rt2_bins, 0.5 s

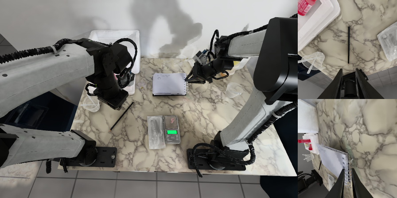R 340 -169 61, 17 57 -81, 5 -82 -57, 16. L 171 138 109, -1 1 -100, -53 -85 0, 30. Camera -83 1 573, 52 2 -85, 2 -100 -1

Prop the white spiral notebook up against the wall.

0 159 131 139 130 58 127 255 128 128 128 128 128 128 174
